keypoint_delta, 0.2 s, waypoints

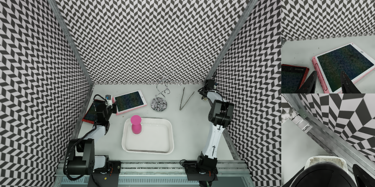R 598 852 660, 51 75 43, 66 -3 -75, 74. L -212 736 513, 13 28 95, 99 0 -14, 39. Camera 910, -1 78 63, 100 1 0

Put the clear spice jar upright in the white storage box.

R499489500525494477475498534 L500500500504500499496500501
